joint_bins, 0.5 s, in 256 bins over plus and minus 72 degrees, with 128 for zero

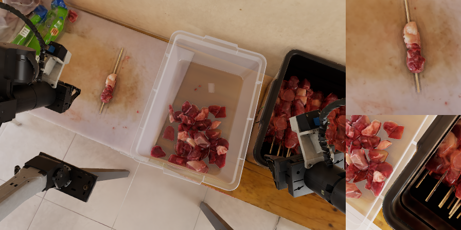R joints 10 75 85 -75 -14 -22, 268 -218 266, 36 31 -88, 59 -81 -4, 77. L joints 4 57 58 -62 2 3, 239 322 196, 48 1 -88, 1 -100 0, 45. Camera 148 -7 742, 23 9 -97, 38 -93 0

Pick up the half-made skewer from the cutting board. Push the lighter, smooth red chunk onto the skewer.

154 146 111 159 114 104 163 103 107 81 159 109 103 88
